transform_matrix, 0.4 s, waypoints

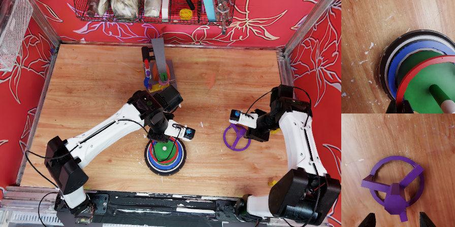R 286 -313 111, 6 25 -96, 97 -25 0, 49. L 244 -11 137, -8 -25 -97, -96 27 1, 6. Camera 24 -38 890, 38 2 -93, 5 -100 -1
right matrix: 0.245 0.967 0.065 0.286 0.933 -0.254 0.255 -0.313 0.263 -0.002 -0.965 0.111; gripper: 0.049
left matrix: -0.257 -0.963 -0.082 0.244 -0.931 0.269 -0.248 -0.011 0.261 0.013 -0.965 0.137; gripper: 0.006

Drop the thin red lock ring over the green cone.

right matrix: 0.247 0.967 0.065 0.286 0.933 -0.255 0.253 -0.312 0.262 -0.002 -0.965 0.111
left matrix: -0.258 -0.963 -0.074 0.245 -0.930 0.268 -0.251 -0.011 0.262 0.004 -0.965 0.138; gripper: 0.000
